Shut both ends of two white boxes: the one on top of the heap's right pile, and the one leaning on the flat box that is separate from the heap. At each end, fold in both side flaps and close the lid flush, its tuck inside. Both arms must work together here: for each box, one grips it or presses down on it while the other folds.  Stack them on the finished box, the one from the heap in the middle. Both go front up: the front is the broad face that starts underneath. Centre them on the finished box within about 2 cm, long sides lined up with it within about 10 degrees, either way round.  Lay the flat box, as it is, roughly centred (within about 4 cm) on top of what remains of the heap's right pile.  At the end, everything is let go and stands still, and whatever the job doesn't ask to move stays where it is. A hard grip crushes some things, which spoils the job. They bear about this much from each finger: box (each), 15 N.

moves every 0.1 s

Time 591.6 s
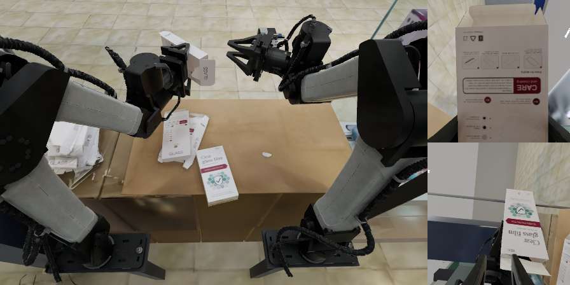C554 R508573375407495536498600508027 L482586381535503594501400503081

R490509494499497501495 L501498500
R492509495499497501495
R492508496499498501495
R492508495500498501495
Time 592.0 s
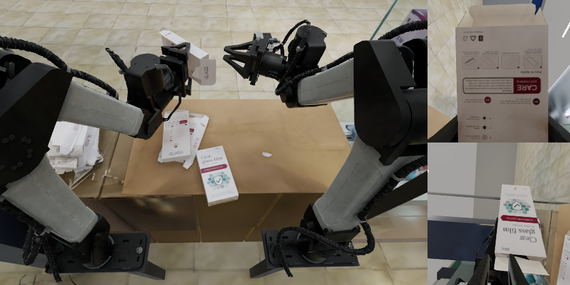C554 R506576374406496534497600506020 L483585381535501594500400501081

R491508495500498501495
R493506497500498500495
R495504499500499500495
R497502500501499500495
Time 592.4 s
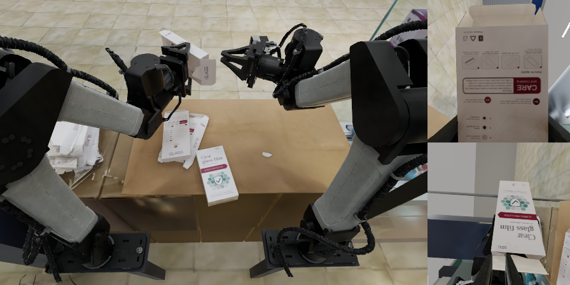C554 R505577373406496533497600505014 L483585381535501594500400501081

R498502500501499500495
R497502500501499500495
R497502500501499500495
R498502500501499500495
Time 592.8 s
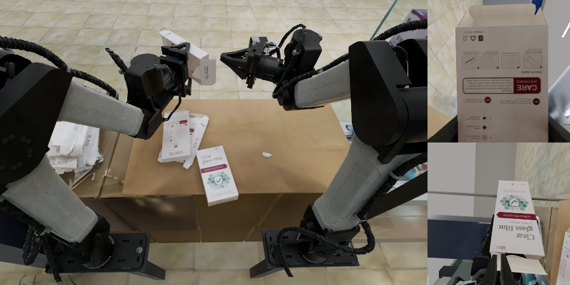C554 R504577373406496532497600504002 L483585381535501594500400501081

hold
hold
R500498499
hold
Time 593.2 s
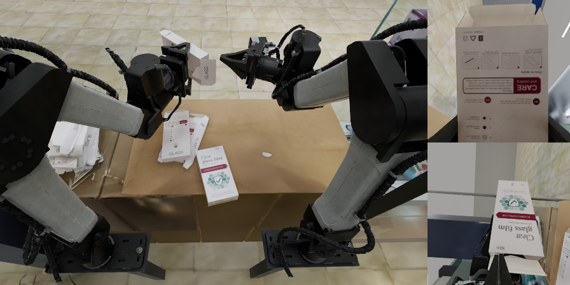C554 R504578373405496532497600505000 L483585381535501594501400501081

hold
hold
hold
R491500495500498500500 L499500500
R482500490500495500500 L497500501
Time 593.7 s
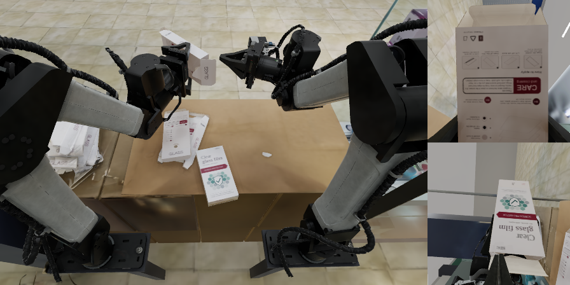C554 R504577373405495532497600506000 L483585381535501594501400501081

R480500489500494500500 L496500501
R484501491500495500500 L496500502499499500500
R489501494 L495500502
R489501494499497500500 L494500502
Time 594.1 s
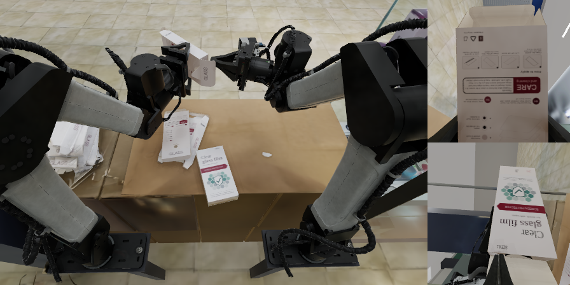C554 R497577369404495526497600506000 L482585381535502594501400502081

R488501493499497500500 L492500503500498500500
R489501493499497500500 L489500504
R490502494499497500500 L488499504500497500500
R491502494 L488499505
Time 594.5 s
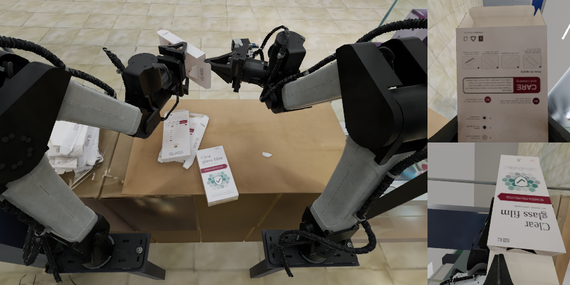C554 R493577367403495522496600506000 L480585382533502594501400502081

R492502495499498500500 L491500504
R493502496499498500500 L492500503
R499502499 L498500501
R503502502499501500500 L503499499
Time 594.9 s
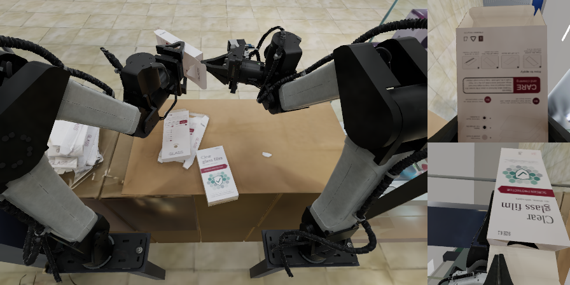C554 R492577365402495520496600506000 L479585383532502595501400502081

R505502503 L504499499500501500500
R505501504 L505499498500502500500
R504501503 L507499497
R503501502 L508499497
R503501503 L509499497500503500500
R504501503 L508499497
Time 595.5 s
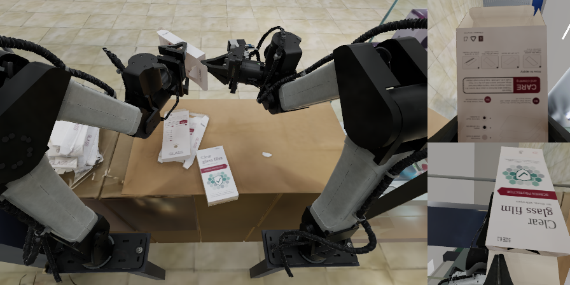C554 R492577365402495520496600506000 L481585382533502594501400502081

R504501503 L506499498
R503501503 L506499498
R502501502 L504499499
L503500499
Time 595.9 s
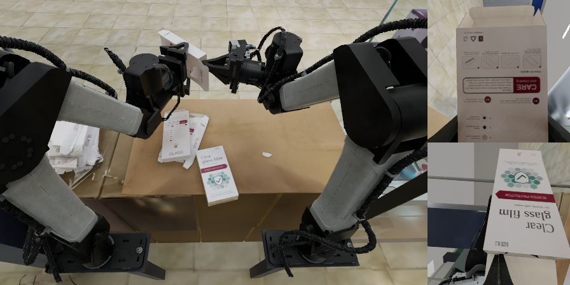C554 R492578366402495521496600505000 L482585382534502594501400502081

L502499499
L502499499
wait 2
R501501501 L496499502500499500500
R502503503499501500500 L491499504500498500500
R505505505499502500500 L484499506500496500500
R507506507498503500500 L480499507500495500500
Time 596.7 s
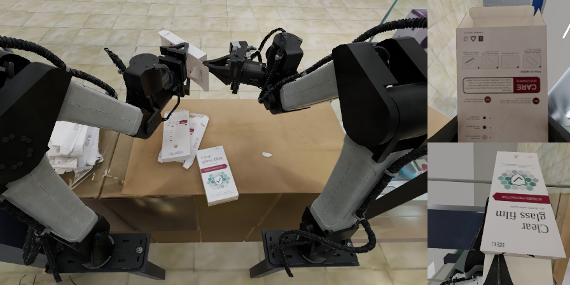C554 R493579367402496522496600503000 L481586382534502594501400502081

R505507505 L472499510500493500500
R500507502499500499500 L467499511500492500500
R492508497498498499500 L468499510500492500500
R487509494498497499500 L471499509500493500500
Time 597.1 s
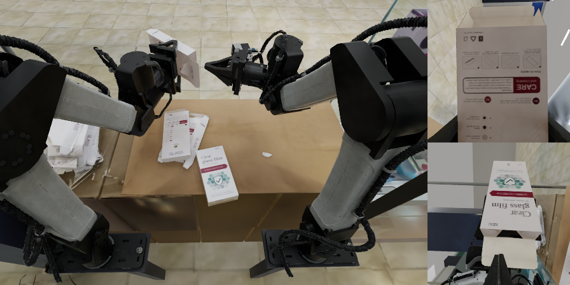C554 R494581368403496523497600502000 L474586384528502596501400502081

R485509492498496499500 L477499507500495500500
R484508491498496499500 L482499505500496500500
R485506491499496499500 L486499504
R487505491499496499500 L490499503
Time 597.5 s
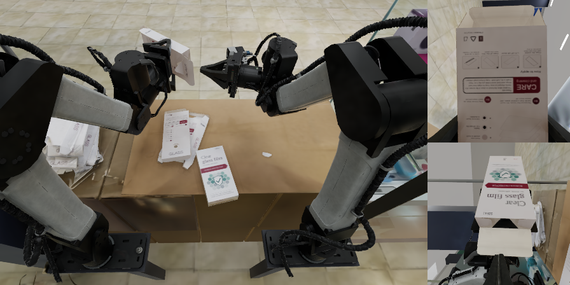C554 R491582367402497520497600500000 L469586386524502597501400502081

R488505492499496499500 L490499503
R488506492499496499500 L490499503500498500500
R487506492499496499500 L490499503
R489505493 L491499502
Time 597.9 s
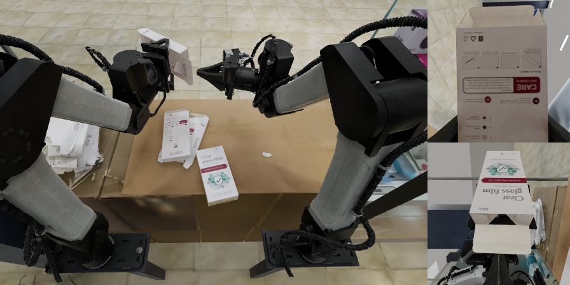C554 R489584365402498518497600499000 L468586386523502597501400502081

R491503495 L492499502
R493502496 L493499502
R494502496 L493499502
R494502497 L493499502
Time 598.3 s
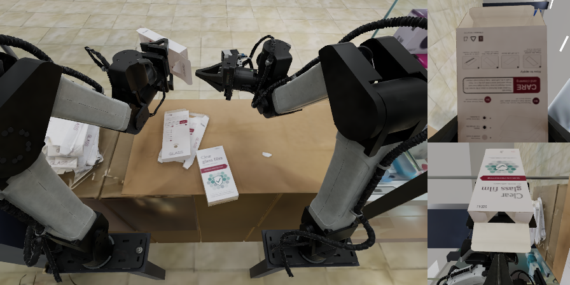C554 R488584365401498517498600499000 L467586386522502598501400502081

R494502496 L495499501
R495502497 L498499501
R498501499
L501498500
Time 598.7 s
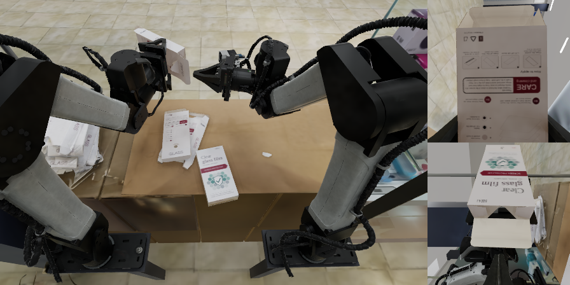C554 R487584364401498515498600499000 L466586386521502598501400502081

L501498500
L501498500
L500498500
L500498500
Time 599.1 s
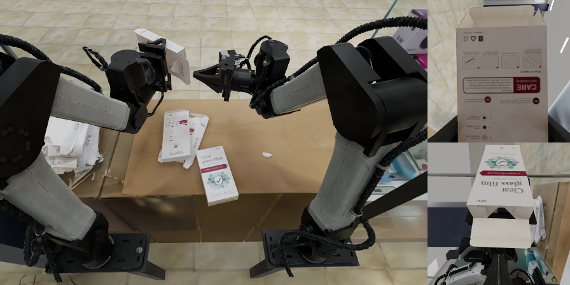C554 R487584364401498515498600499000 L466586386521503598501400502081

L501498500
L501498500
L501498500
L500498500
R496500497500499500500 L502498500
R492500494500498500500 L503498499
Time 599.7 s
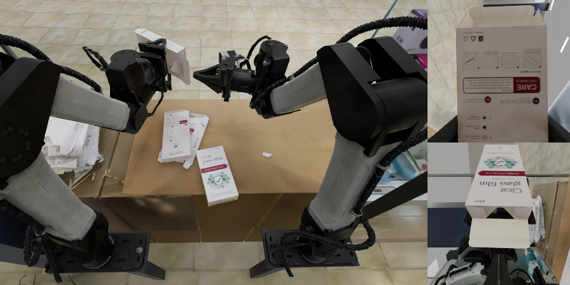C554 R487585364401499515498600498000 L466586386521503598501400502081

R493500495 L507498498500501500500
R496500497 L510498497500502500500
R500500500 L511498497
R501500501500501500500 L512497497501503500500
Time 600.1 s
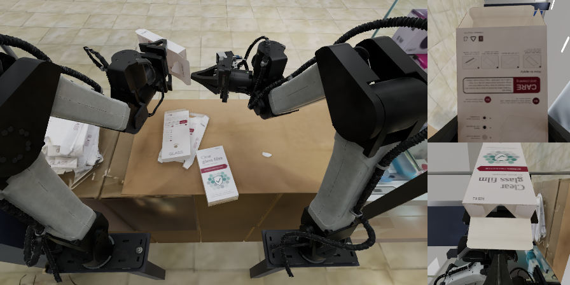C554 R485585363401499514498600498000 L467586386522503597501400503081

R501500502 L514497496501503500500
R501499502 L512496497
R502499501 L512497497
R502499501 L513496496501503499500
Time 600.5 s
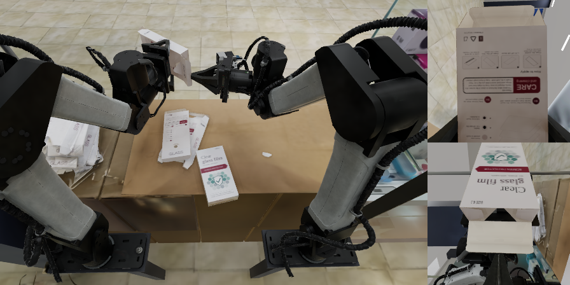C554 R485585363401499514498600498000 L469586386524503597501400503081

R501499501 L511497497
L508496498
L506496498
L506497498
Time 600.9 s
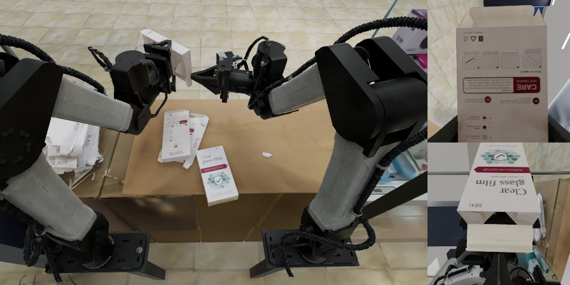C554 R485585363401499514498600498000 L470586386525503597501400503081

L506496498
L506496498
L504497499
L504496499
L504497499
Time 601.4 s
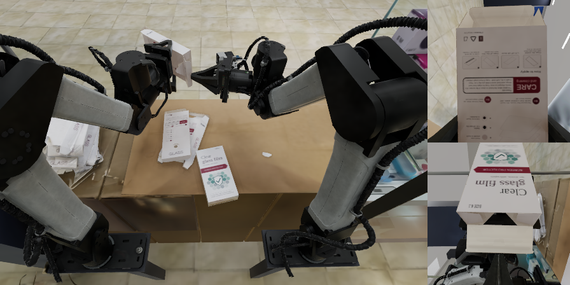C554 R485585363401499514498600498000 L470586385525503597501400503081

L504497499
L503497499
L503497499
L503497499
L503497499
L503497499
L502497499
L502497499
L502497499
L502497499
L502497499
L502497499
R499499500 L496497501501500500500
R498499500 L491497503501498500500
L487497504
R499499500 L483497505501496500500
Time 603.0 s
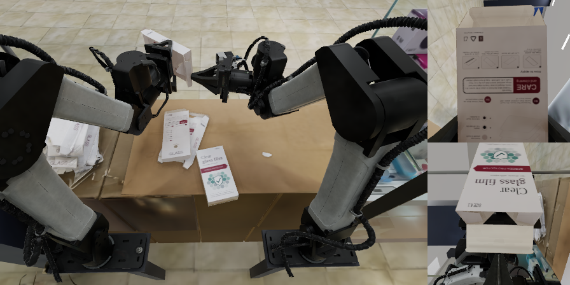C554 R485585363401499513498600498000 L470586385524503597501400503081

R495499497500499501500 L482497505501496500500
R490500493500497501500 L483497504501496500500
R490500492500497500500 L485497504501496500500
R493500494 L489497503501497500500
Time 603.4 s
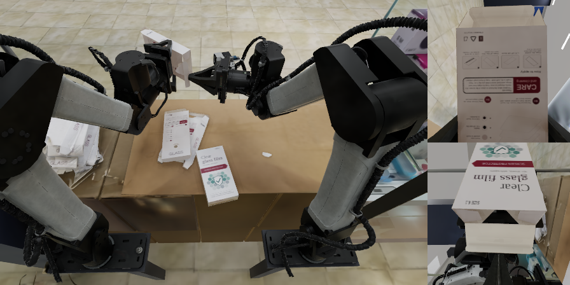C554 R484585361401499512498600498000 L470586385525503597500400503081

R498500498 L493497502
R501500501500500500500 L493498502501497501500
R502501501 L494498502501498501500
R502501501500501500500 L497498501
R502501501 L498498500
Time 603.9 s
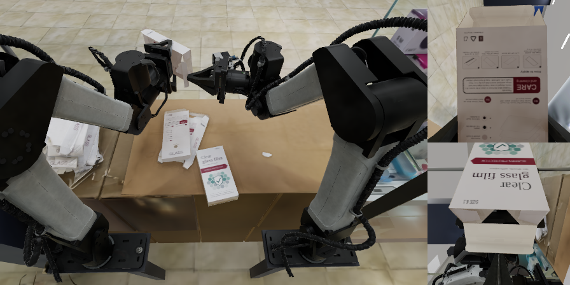C554 R483585361401499511498600498000 L470586385526503597500400503081

R502501501 L500498500501499501500
R503501502 L501498500
R503501503 L499498500
R503501503 L496499501
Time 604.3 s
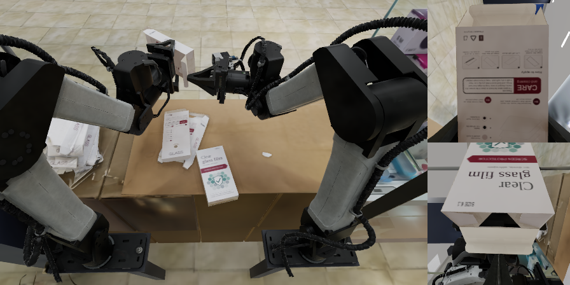C554 R483585361401499511498600498000 L472586385527503596500400503081

R502501503 L494500501
R502501503 L494499501
R502501503 L494499501
R502501503 L494500501
R502501502 L494499501
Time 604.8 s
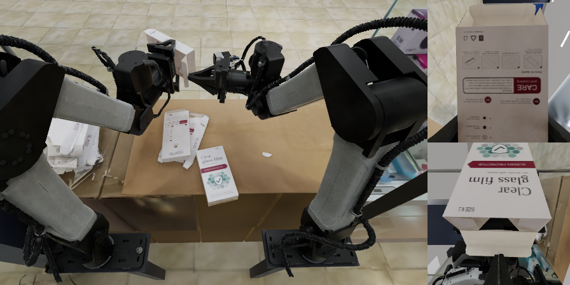C554 R484585362401499513498600498000 L473586385527502596500400502081

L493500502
R500501498 L493501502
R500501497 L493501502
R500501497 L494501501
R500501497 L496501501
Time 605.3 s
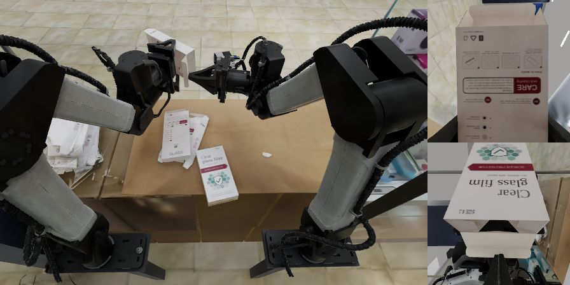C554 R484585362401499513498600498000 L473585385527502596500400502081

R500501497 L496501501
R500501498 L496501501
R500501498 L496501501
R500501498 L497501501
R499501498 L497501501
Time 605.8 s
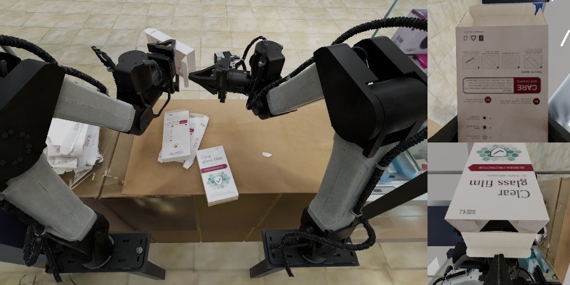C554 R484585362401499513498600498000 L473585385527502596501400502081

R499501498 L497501501
R499501498 L497501500
hold
hold
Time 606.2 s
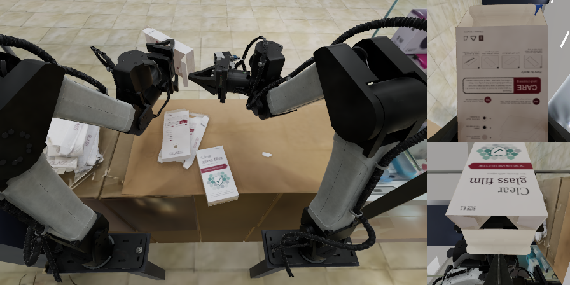C554 R484585362401499513498600498000 L472585385526502597501400502081

hold
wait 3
R498500498 L494501501500499500500
R496500496500499501500 L488501503499497500500
R495500495 L485501504499497500500
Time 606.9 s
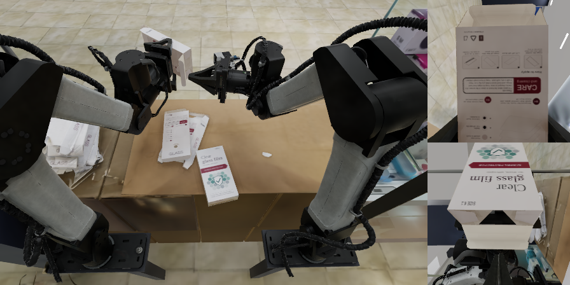C554 R484585362401499513498600498000 L470585385525502597501400502081

R495500496500499500500 L486502504499497500500
R490500491499497500500 L496503501
R486500488499496500500 L504503499499501500500
R485501487499495500500 L508503498
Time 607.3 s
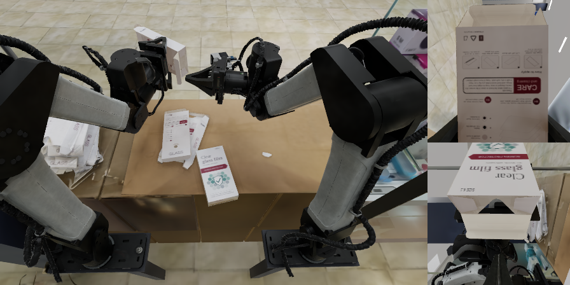C554 R481585360401498510498600499000 L466585386521501598501400501081

R492501493499498500500 L512503497499503500500
R499501499 L513503497499504500500
R503500502 L514503497499504500500
R504500503499502500500 L516503496499504500500
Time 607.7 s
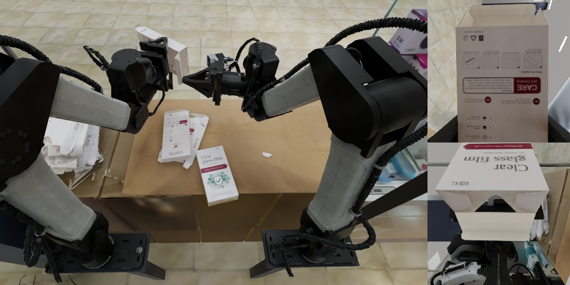C554 R480585359400498508498600499000 L468585386522501597501400501081

R504500503 L517503495499505500500
R504500503 L515503496499504500500
R505500504 L512504497499503500500
R505500504499502500500 L512504497499503500500
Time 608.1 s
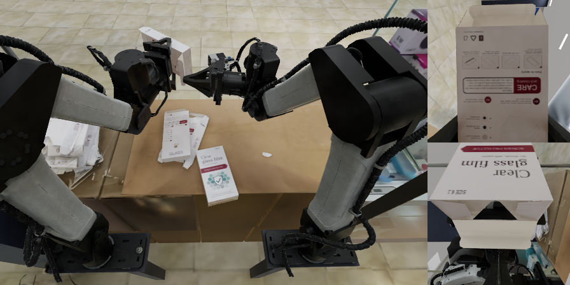C554 R481585359400498509498600499000 L470585386524501597501400501081

R505500503 L511503497499503500500
R503500503 L509503498
R503500502 L507503498
R502500502 L507503498
R502500502 L507504498
R502500501 L507504498
